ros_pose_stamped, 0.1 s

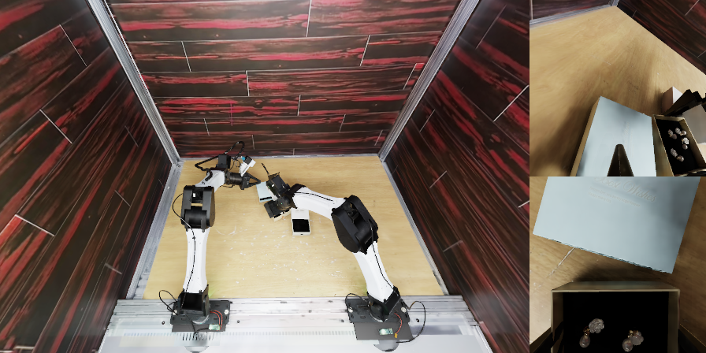R 410 22 24, 37 19 -91, 48 -88 1, 87. L 522 109 74, 12 -92 -38, -83 -30 46, 0. Camera -112 61 892, 63 1 -78, -1 -100 -3
right_pose: {position: {x: 0.4100, y: 0.0222, z: 0.0238}, orientation: {x: -0.948, y: -0.240, z: -0.205, w: 0.049}}
right_gripper: {position: 0.0873}
left_pose: {position: {x: 0.5221, y: 0.1085, z: 0.0738}, orientation: {x: 0.744, y: -0.367, z: 0.311, w: 0.464}}
left_gripper: {position: 0.0000}

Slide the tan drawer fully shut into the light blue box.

right_pose: {position: {x: 0.4070, y: 0.0264, z: 0.0287}, orientation: {x: -0.955, y: -0.221, z: -0.191, w: 0.041}}
right_gripper: {position: 0.0853}
left_pose: {position: {x: 0.5220, y: 0.1039, z: 0.0673}, orientation: {x: 0.746, y: -0.365, z: 0.309, w: 0.464}}
